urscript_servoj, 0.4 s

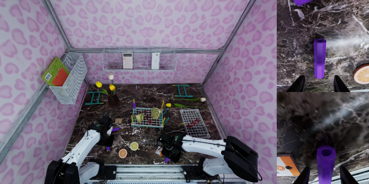R joints 57 81 35 -43 -10 92, 83 -123 15, -14 10 -99, -58 -82 0, 46. L joints -11 66 37 -59 -1 -3, 158 272 55, 1 0 -100, -14 -99 0, 44. Camera -81 59 886, 63 1 -77, 0 -100 -1
servoj([0.9945, 1.4180, 0.6195, -0.7490, -0.1710, 1.6092]) # right
rq_move(129) # right
servoj([-0.1985, 1.1517, 0.6401, -1.0357, -0.0088, -0.0554]) # left
rq_move(134) # left

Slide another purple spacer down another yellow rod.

rq_move(255) # right
servoj([-0.1985, 1.1517, 0.6400, -1.0394, -0.0088, -0.0554]) # left
rq_move(132) # left
